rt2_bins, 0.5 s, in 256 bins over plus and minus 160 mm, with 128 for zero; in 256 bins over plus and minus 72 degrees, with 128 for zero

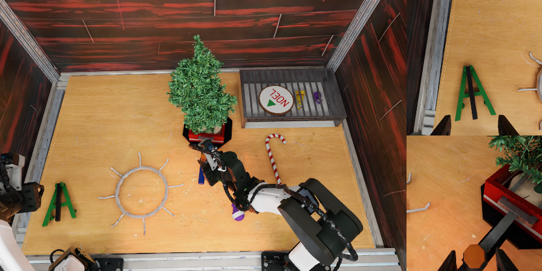R 329 -46 73, 67 53 -52, 62 -78 0, 40. L 196 423 207, 55 10 -83, 11 -99 -5, 42. Camera -20 -46 924, 46 0 -89, -2 -100 -2

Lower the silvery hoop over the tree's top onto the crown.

0 77 143 138 130 126 135 143 128 128 128 128 128 128 139
